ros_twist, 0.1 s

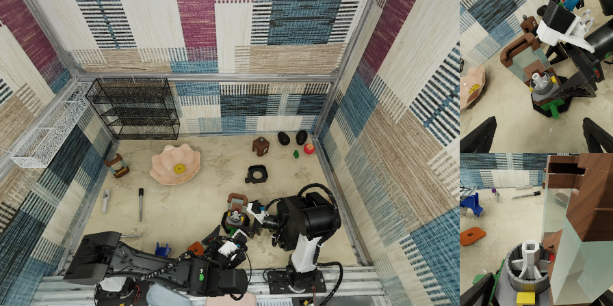R 227 -119 61, 31 93 -18, 95 -32 1, 92. L 120 -65 139, 87 -29 -40, -46 -75 -46, 90. Camera -132 -73 893, 64 -1 -77, -3 -100 -1

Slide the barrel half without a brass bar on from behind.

right_twist: {linear: {x: 0.000, y: 0.000, z: 0.000}, angular: {x: 0.00, y: 0.00, z: 0.00}}
right_gripper: {position: 0.092}
left_twist: {linear: {x: 0.000, y: 0.000, z: 0.000}, angular: {x: 0.00, y: 0.00, z: 0.00}}
left_gripper: {position: 0.090}
